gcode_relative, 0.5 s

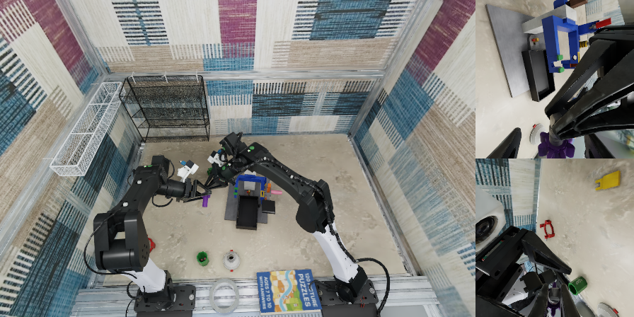R 332 159 187, -21 77 -61, 14 -59 -80, 11. L 305 171 176, 6 -85 -53, -23 -53 82, 61. Camera -112 48 915, 62 0 -79, -3 -100 -2

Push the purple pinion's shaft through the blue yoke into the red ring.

T1 G91 G1 X0.0 Y0.0 Z0.0 A0.0 B0.0 C0.0 S0.0
T2 G91 G1 X-0.2 Y0.0 Z0.5 A0.0 B0.0 C0.0 S61.1
